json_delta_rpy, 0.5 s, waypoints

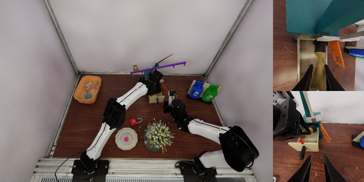R 372 -153 133, 89 13 -43, 14 -99 -2, 29. L 464 -86 121, 46 -33 -82, 6 -91 40, 28. Camera -147 63 894, 62 -1 -79, 0 -100 2

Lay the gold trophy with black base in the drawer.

{"right": {"position": {"x": -0.1, "y": 0.0, "z": -0.1}, "grip": 0.32}, "left": {"position": {"x": -1.1, "y": 0.6, "z": -3.3}, "rotation": {"roll": 0.4, "pitch": 0.5, "yaw": -0.1}, "grip": 0.25}}
